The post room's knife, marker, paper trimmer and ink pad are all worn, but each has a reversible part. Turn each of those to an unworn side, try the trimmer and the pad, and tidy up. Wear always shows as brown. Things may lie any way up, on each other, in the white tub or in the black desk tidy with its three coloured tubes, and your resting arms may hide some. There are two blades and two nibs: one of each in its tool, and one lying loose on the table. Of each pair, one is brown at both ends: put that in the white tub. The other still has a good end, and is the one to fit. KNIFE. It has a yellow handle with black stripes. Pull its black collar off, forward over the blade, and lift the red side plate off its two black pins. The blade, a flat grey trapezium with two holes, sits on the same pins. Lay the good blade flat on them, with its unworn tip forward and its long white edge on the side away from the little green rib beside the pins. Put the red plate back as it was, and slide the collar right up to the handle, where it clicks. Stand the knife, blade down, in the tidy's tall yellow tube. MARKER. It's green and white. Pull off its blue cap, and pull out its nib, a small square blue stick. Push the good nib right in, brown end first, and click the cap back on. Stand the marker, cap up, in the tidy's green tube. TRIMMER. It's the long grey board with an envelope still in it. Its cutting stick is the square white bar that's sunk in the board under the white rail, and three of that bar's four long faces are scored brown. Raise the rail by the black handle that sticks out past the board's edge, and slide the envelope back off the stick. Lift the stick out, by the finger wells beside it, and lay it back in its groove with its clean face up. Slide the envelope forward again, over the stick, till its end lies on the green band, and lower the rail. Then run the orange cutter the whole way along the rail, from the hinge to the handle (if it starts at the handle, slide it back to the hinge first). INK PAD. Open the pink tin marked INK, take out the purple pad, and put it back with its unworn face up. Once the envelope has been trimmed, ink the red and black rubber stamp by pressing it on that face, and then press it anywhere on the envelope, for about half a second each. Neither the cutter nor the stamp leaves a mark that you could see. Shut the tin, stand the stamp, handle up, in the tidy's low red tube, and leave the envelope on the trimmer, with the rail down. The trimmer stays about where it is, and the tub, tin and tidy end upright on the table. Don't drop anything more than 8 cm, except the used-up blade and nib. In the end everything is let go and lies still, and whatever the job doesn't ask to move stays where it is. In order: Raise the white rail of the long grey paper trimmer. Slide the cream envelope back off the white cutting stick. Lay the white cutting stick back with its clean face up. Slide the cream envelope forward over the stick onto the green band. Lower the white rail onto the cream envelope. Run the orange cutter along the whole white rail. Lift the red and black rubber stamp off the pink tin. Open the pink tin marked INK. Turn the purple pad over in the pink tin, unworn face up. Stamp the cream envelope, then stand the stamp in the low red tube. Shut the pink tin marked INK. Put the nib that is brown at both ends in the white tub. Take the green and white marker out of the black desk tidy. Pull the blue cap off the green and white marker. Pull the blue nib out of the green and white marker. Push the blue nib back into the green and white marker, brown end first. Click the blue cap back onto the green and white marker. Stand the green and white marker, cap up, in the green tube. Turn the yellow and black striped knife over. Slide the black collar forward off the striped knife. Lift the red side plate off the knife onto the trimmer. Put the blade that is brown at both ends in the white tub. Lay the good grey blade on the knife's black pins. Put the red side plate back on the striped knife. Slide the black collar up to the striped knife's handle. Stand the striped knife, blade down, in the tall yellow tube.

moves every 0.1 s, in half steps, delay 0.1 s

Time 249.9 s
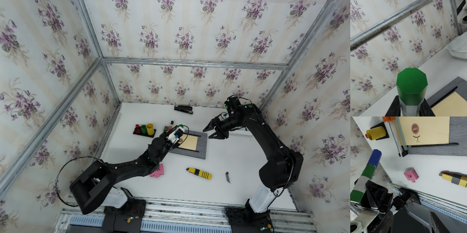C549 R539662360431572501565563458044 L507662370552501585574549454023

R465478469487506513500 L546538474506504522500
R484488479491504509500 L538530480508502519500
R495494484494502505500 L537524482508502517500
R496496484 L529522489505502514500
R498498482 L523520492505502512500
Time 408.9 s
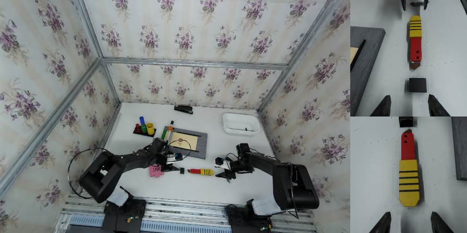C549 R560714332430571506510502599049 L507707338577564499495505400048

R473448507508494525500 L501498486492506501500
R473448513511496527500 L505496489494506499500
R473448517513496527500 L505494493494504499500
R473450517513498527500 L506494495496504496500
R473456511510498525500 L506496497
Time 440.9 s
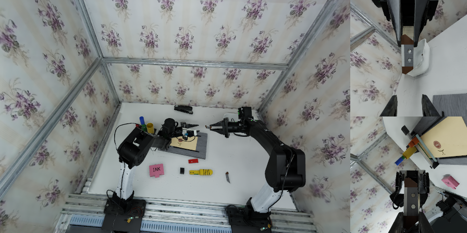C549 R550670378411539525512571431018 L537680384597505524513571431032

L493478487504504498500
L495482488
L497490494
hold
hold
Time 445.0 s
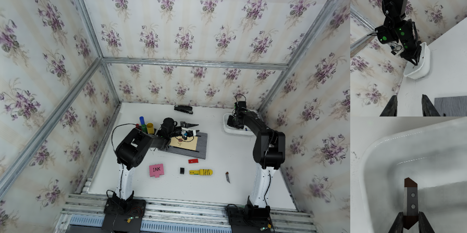C549 R600705410511588546594505467018 L536677382598503522513572432032

R525504508503506488500
R523502508503506490500
R523502506503506490500
R521502506503506490500
R518504504501506492500
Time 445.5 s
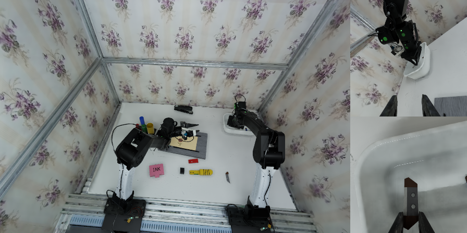C549 R601706411514587547594502467018 L536677382598503522513572432032

R514504503500504496500
R508502501
R502498502
R500494502
R500492502
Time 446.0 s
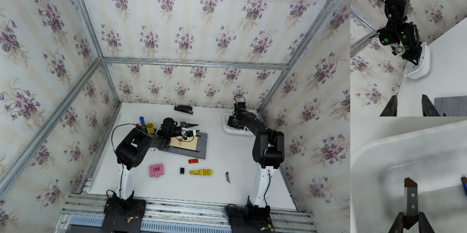C549 R602707411517587546594500466018 L536677382598503522513572432032

R500492502
R498494502
R498494502
R498494502
R498494502
R498494502
R498496500
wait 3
R500500498500500500524
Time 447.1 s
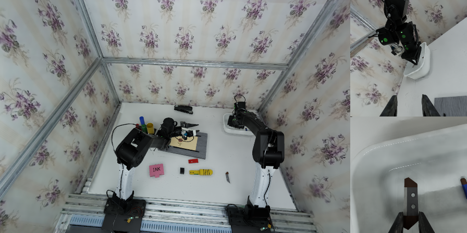C549 R603706412517587547594500466018 L536677382598503522513572432032

R498500498500500500524
R500500498500500500514
R500500498
hold
hold
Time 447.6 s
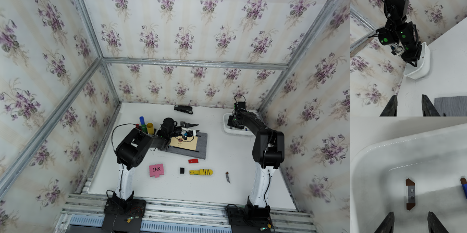C549 R603706411517587547594500466041 L536677382598503522513572432032

R500482498
R500466498
R500448498
R500432502
R500444500
R500460496
R499474494
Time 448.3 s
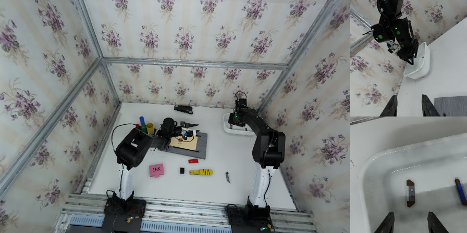C549 R603701412517587546594500466041 L536677382598503522513572432032

R500474496
R500472500
R500472500
R500472502506500499500
R500476504506500499500
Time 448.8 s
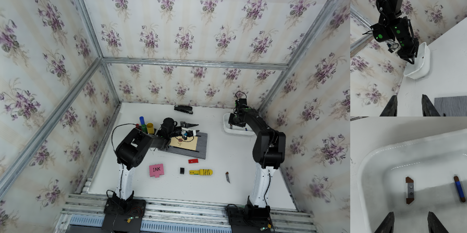C549 R602700411517588545594499466041 L536677382598503522513572432032

R500486504
hold
R500504500
R500504500
R500506500
R500506500
R500506500
R500506500
R500504500
R500504500
R502504500
R499484488498498500500
R494462474
R483468447494494501500
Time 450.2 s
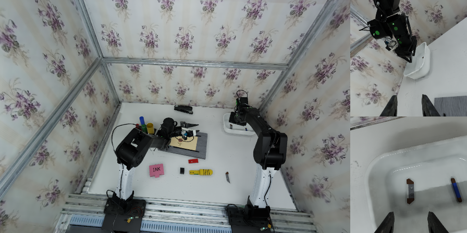C549 R602697411517587547594500466041 L536677382598503522513572432032

R477480424490490501500
R473502408488488503500
R465520407484486504500
R459528409484484504500
R458524416488484503500
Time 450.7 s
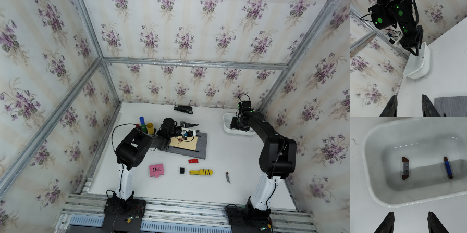C549 R600695396516589542595498468041 L536677382598503522513572432032

R460520417490484503491
R462516419492484505491
R462516421492484505494
R462518419490484505500
R462522417490484505500
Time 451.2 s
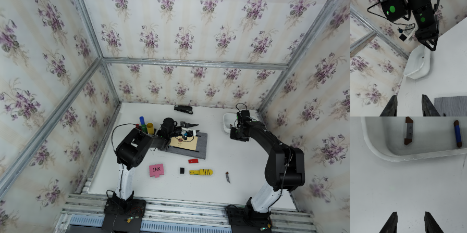C549 R595699379512592536597497475033 L536677382598503522513572432032

R462524417488484505500
R462524413488484503500
R462524413488484503500
R463526409486484503500
R465526409484484505500
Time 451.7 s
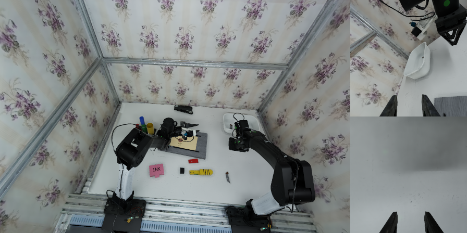C549 R589702362508594532599497483033 L536677382598503522513572432032

R467528405482486506500
R466530401482486504500
R464530399482486504500
R467530403482486504500
R472528412482490504500
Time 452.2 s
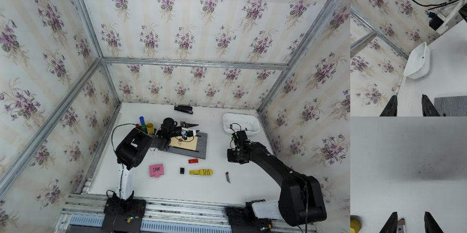C549 R583705346505596528600497492033 L536677382598503522513572432032

R479526424482492504500
R482522433482494504500
R486520441484496504500
R487520445484496504500
R489520451486498501500
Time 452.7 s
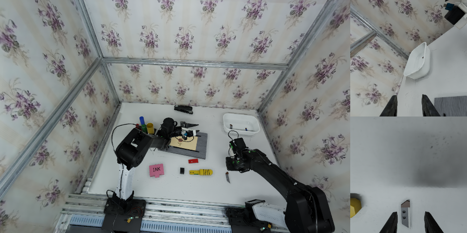C549 R580707336502597524600498498033 L536677382598503522513572432032

R490518455486498501500
R490516457486498501500
R492516459488498501500
R494516458488498501500
R494516460488498501500
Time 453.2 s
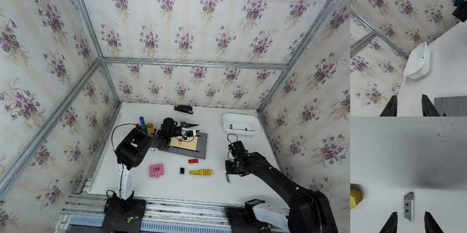C549 R578708332501597523600499499033 L536677382598503522513572432032

R497514468488498501500
R497514472488500501500
R498514474488500501500
R498514474488500501500
R498514474488500501500
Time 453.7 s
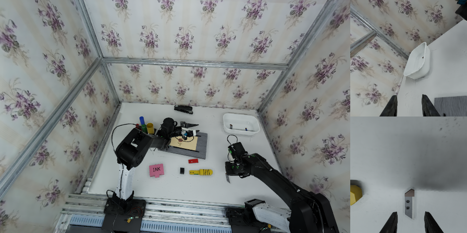C549 R578709330501598522600499499033 L536677382598503522513572432032

R498512478490498501500
R499508486492500501500
R499504492
hold
hold
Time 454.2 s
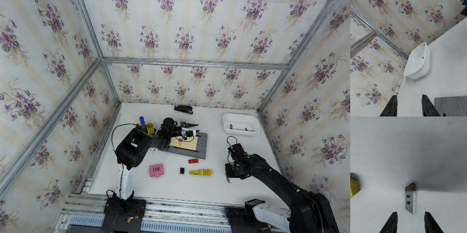C549 R577710327500598517600500499033 L536677382598503522513572432032

hold
hold
hold
hold
hold
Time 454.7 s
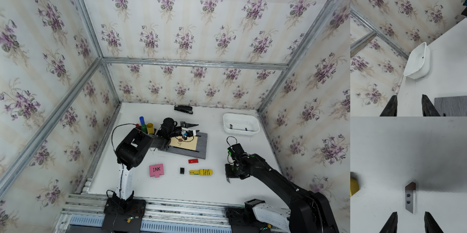C549 R577710327500599517600500499033 L536677382598503522513572432032

R499522510
R500544516502498500500
R500558518
R498554522
R496538526510498501500
R496528526510498501500
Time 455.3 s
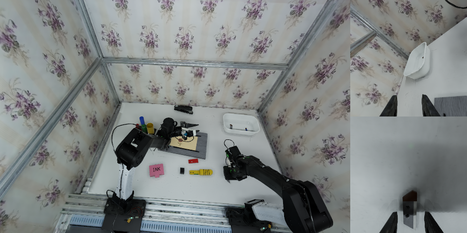C549 R578719327501599513600499499033 L536677382598503522513572432032

R498514522510498501500
R498508518508498501500
R498508518508498501500
R498508518508498501500
R498508518508498501500
R498508518508498501500
R498508518508498501495
R498508518508498501495
R500508516508498501495
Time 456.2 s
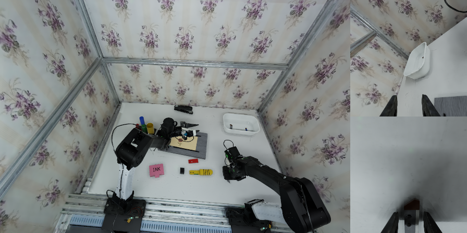C549 R577721328500599514600500500029 L536677382598503522513572432032

R501508514506498499495
R503508514506500499495
R503508512506500499495
R503506508504500500495
R503506508504500500495
